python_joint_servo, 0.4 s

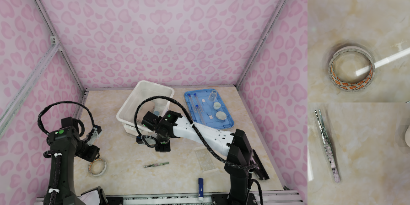R joints 56 112 100 -71 0 -34, 222 27 139, 6 12 -99, 100 -1 6, 25. L joints 20 65 59 -77 9 42, 188 341 156, 16 -11 -98, -40 -91 4, 54. Camera -112 52 885, 63 0 -77, -2 -100 -2
right.servo_j([0.976, 1.947, 1.752, -1.242, -0.008, -0.593])
right.gripper.move(0.025)
left.servo_j([0.347, 1.140, 1.024, -1.339, 0.165, 0.736])
left.gripper.move(0.054)

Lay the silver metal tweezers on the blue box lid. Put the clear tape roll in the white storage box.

right.servo_j([1.049, 2.013, 1.776, -1.298, 0.004, -0.627])
left.servo_j([0.461, 1.066, 0.931, -1.332, 0.157, 0.873])
